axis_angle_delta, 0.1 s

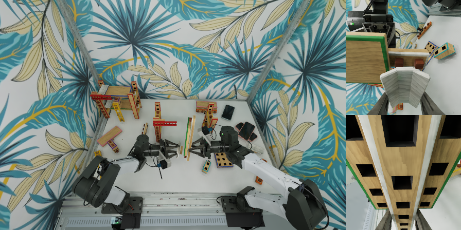R 216 -40 225, 8 97 -23, 92 -16 -37, 31. L 228 31 179, 8 -99 -8, -40 4 -92, 43. Camera -114 65 896, 62 -2 -78, -1 -100 2

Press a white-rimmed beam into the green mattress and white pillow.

right gripper: 0.0
left position: -1.2 0.0 1.3; rotation: -0.07 -0.85 0.52 2.6; gripper: 0.0
